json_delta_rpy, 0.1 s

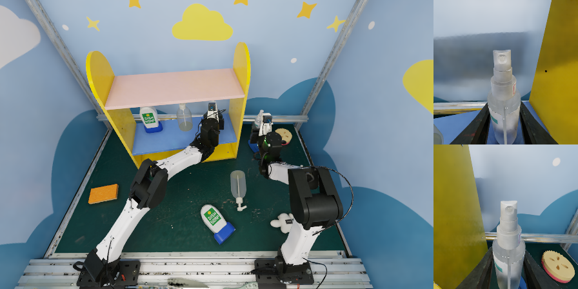R 538 -262 224, 100 6 -1, 6 -100 0, 42. L 614 -57 231, 100 -4 4, -4 -100 3, 42. Camera -52 -56 800, 63 -2 -78, -1 -100 2

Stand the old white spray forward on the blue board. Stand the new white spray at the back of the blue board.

{"right": {"grip": 0.00}, "left": {"position": {"x": 0.3, "y": 0.0, "z": -2.2}, "grip": 0.00}}
